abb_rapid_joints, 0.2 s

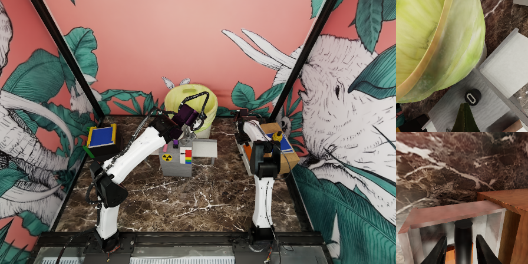R joints 2 133 112 -55 18 -12, 506 -344 55, 22 -30 -93, 16 -93 34, 36. L joints -44 115 125 -64 -21 17, 396 -4 274, 63 -14 -77, -67 -60 -44, 0. Camera -122 -35 904, 63 -3 -77, -1 -100 3
T_ROB_R: MoveAbsJ [1.9,133.5,111.7,-55.3,17.9,-12.4], vmax, fine, tool0;
T_ROB_R: g_MoveTo 36.1;
T_ROB_L: MoveAbsJ [-44.5,115.1,124.6,-63.8,-21.2,17.3], vmax, fine, tool0;
T_ROB_L: g_MoveTo 0.0;

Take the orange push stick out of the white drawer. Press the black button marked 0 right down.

T_ROB_R: g_MoveTo 36.2;
T_ROB_L: MoveAbsJ [-43.7,118.0,127.2,-65.4,-19.7,19.6], vmax, fine, tool0;
